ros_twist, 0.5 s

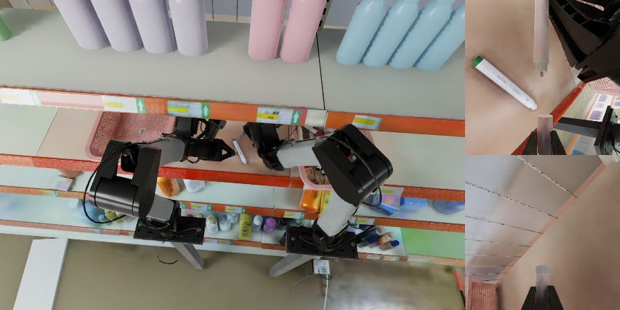R 366 -3 88, 85 19 -49, -30 -59 -75, 12. L 247 68 76, 26 -78 -57, -34 -62 71, 13. Camera -180 34 844, 48 3 -88, 9 -100 1

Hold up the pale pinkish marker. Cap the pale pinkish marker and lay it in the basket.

right_twist: {linear: {x: -0.003, y: 0.005, z: 0.003}, angular: {x: 0.00, y: 0.00, z: 0.00}}
right_gripper: {position: 0.000}
left_twist: {linear: {x: 0.010, y: 0.013, z: 0.006}, angular: {x: -0.01, y: -0.01, z: 0.00}}
left_gripper: {position: 0.000}
